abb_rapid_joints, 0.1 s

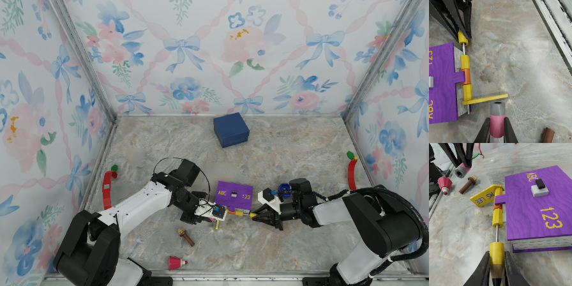R joints 20 97 25 21 -59 -31, 222 -72 34, 2 91 -41, 96 -13 -25, 16. L joints -30 81 50 -45 32 79, 194 90 89, -9 -57 -82, -93 34 -13, 15. Camera -119 70 881, 62 0 -78, 0 -100 0
T_ROB_R: MoveAbsJ [19.5,97.1,25.0,21.1,-58.6,-31.1], vmax, fine, tool0;
T_ROB_R: g_MoveTo 15.6;
T_ROB_L: MoveAbsJ [-29.8,81.0,50.4,-45.0,32.5,79.1], vmax, fine, tool0;
T_ROB_L: g_MoveTo 15.3;

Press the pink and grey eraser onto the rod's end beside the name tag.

T_ROB_R: g_MoveTo 9.1;
T_ROB_L: MoveAbsJ [-22.1,77.4,46.3,-39.5,34.5,83.5], vmax, fine, tool0;
T_ROB_L: g_MoveTo 9.3;
